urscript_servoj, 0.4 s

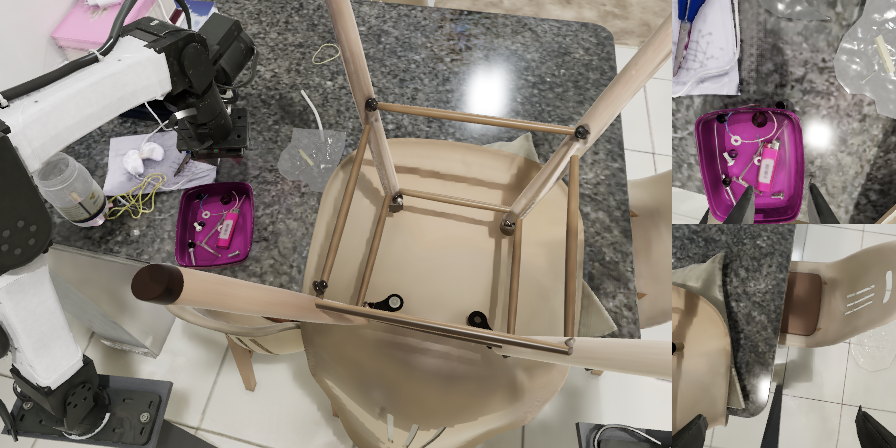R joints -12 77 99 -84 -7 -11, 276 -438 315, 50 2 -87, 2 -100 -1, 92. L joints -24 111 98 -68 -7 -32, 377 254 133, 20 5 -98, 15 -99 -2, 31. Camera -93 -4 707, 53 10 -84, 11 -99 -5
servoj([-0.2155, 1.3390, 1.7273, -1.4624, -0.1165, -0.1917]) # right
rq_move(0) # right
servoj([-0.4221, 1.9324, 1.7061, -1.1847, -0.1186, -0.5585]) # left
rq_move(168) # left

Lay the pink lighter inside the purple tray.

servoj([-0.4150, 1.9339, 1.7190, -1.1786, -0.1195, -0.5515]) # left
rq_move(171) # left
